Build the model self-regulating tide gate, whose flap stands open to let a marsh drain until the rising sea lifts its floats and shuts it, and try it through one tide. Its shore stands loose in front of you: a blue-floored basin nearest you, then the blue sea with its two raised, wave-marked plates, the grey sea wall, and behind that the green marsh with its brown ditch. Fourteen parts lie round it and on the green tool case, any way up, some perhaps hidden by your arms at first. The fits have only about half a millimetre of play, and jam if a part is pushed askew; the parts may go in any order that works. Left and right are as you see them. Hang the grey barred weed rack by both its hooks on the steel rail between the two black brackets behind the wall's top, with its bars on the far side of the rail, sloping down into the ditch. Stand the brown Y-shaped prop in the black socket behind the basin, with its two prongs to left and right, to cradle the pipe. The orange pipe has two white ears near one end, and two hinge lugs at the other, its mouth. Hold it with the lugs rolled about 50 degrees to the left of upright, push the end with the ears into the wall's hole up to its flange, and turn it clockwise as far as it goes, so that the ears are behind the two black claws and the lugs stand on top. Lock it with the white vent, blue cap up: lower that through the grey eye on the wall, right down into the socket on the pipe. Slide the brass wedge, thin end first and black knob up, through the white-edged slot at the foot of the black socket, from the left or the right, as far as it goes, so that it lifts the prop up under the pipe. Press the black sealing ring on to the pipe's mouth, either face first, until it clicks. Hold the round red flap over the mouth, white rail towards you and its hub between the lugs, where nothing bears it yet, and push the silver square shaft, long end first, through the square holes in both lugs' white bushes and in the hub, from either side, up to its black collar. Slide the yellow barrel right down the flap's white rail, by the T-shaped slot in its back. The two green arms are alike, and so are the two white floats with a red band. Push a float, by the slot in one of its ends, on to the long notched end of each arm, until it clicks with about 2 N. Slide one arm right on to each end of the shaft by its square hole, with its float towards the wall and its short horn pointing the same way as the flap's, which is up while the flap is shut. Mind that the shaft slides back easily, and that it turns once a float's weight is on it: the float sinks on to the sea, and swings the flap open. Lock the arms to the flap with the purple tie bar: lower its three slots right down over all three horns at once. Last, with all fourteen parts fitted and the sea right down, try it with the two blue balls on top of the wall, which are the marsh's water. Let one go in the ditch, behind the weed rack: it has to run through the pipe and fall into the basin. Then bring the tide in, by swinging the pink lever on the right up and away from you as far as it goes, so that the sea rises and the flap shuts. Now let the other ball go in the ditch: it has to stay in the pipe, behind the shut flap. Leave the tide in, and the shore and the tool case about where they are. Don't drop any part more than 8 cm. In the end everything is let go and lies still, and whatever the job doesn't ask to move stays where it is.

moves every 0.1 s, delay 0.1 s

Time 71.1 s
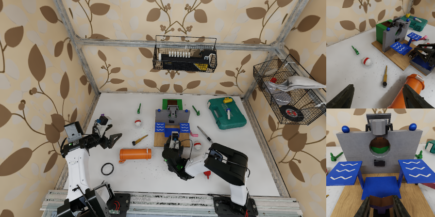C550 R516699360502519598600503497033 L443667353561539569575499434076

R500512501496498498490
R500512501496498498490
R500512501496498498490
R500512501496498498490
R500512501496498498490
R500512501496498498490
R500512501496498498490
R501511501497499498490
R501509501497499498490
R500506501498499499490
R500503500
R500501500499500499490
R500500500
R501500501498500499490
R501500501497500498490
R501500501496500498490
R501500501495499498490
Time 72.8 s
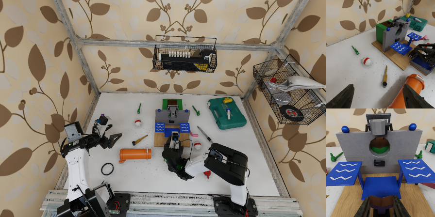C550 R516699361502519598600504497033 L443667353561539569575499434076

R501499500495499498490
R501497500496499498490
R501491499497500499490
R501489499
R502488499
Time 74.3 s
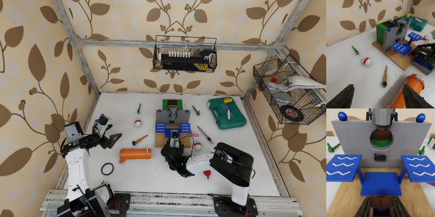C550 R517700361501528596600499499033 L443667353561539569575499434076

R499501503
R497509502
R497510502
R497510502
R497510502
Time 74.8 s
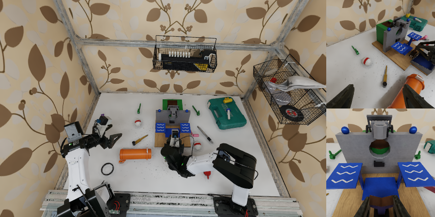C550 R517696360503525597600500497033 L443667353561539569575499434076

R497510502
R497510502
R497510502498498501490
R497511502498498501490
R497512502498497502490
R499515502497497502490
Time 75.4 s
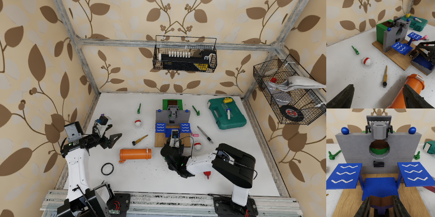C550 R517697360503524597600500496033 L443667353561539569575499434076

R500518501497496501490
R501520501497496501490
R501522501496496500490
R501523501496496499490
R501523501495496499490
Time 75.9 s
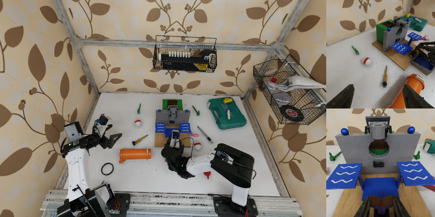C550 R517697360503522597600502496033 L443667353561539569575499434076

R501522501495496499490
R501522501495496498490
R501522501495496498490
R501522501495496498490
R501521501494496498490
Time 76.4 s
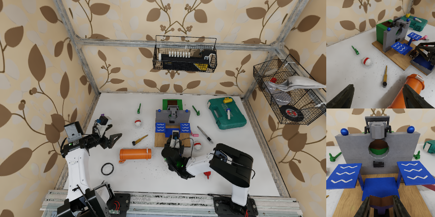C550 R517697360503521598600503496033 L443667353561539569575499434076

R501521501494496497490
R501521501494496497490
R501522501494496497490
R501521501494496497490
R501521501494496497490
R501521501494496497490
R501521501494496497490
R501521501494496497490
R500500500500500500490
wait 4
R499501499499499499490
R500500500498498498490
R500500500496498498490
R500500500495497497490
R500500500494496497490
R501499499495496498490
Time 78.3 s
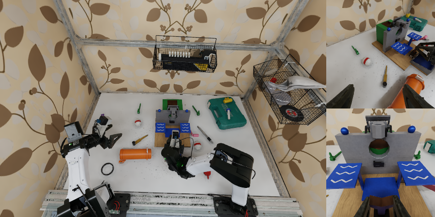C550 R517697360503523597600502497033 L443667353561539569575499434076

R501497499496497499490
R501497498497498499490
R501497498
R501497498
R501497498
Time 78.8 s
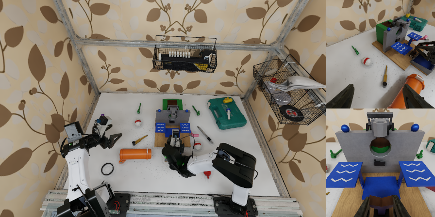C550 R517698361501525597600501499033 L443667353561539569575499434076

R501497498
R501497498
R501499498
R501501498
R501502498
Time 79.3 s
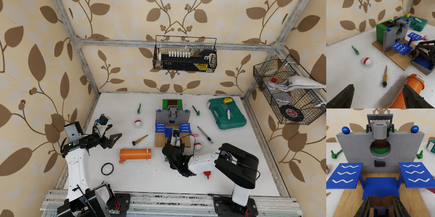C550 R517696361500526596600502500033 L443667353561539569575499434076

R501502498
R501502498
R501502498
R501502498
R501502499
R501502499
R502502499
R501503499
R500504499500500499490
R500508498
R499512498
R499516498
R499520498
R499522497
R500521497
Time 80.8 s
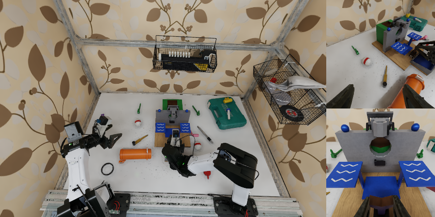C550 R517698361500527596600502499033 L443667353561539569575499434076

R500517497
R500516497
R500514497
R500513497
R500512497
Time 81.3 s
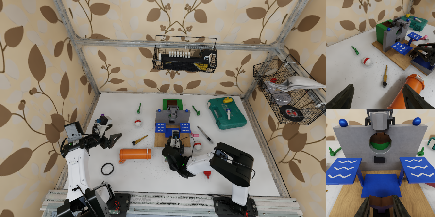C550 R517700361500526596600502499033 L443667353561539569575499434076

R500511497
R500510497
R500506497
R500505498
R500504498
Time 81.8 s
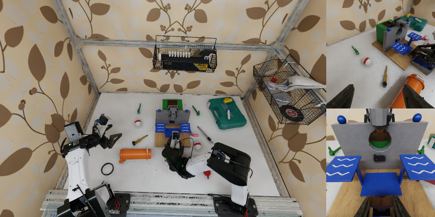C550 R517702361500526597600503499033 L443667353561539569575499434076

R500504498
R500504498
R500504498
R500504498
R500504498
R500504498
R500504498
R500504498
R500504498
R500504498499499498514 L493496497493493501500
R500503499499499498505 L486492493486487501500
R500503499499499499514 L477472492485480504500
R499492507502501503507 L471456490486475507500
